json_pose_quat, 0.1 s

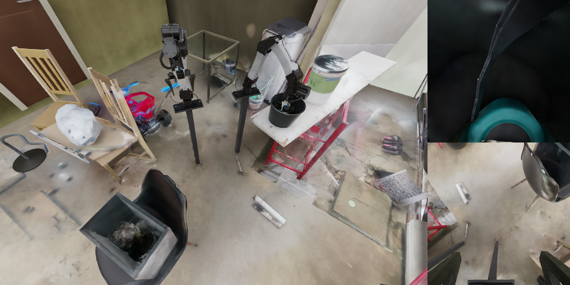R 269 -274 321, 49 0 -87, -1 -100 -1, 92. L 321 319 41, 20 -28 -94, -61 -79 10, 70. Camera 981 -344 810, -59 18 -79, 31 95 -1
{"right": {"position": [0.269, -0.274, 0.321], "rotation": [0.004, -0.967, 0.005, -0.254], "gripper": 0.092}, "left": {"position": [0.321, 0.319, 0.041], "rotation": [0.101, 0.934, -0.311, 0.143], "gripper": 0.070}}

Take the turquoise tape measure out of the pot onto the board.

{"left": {"position": [0.338, 0.328, 0.135], "rotation": [0.063, 0.935, -0.302, 0.175], "gripper": 0.064}}
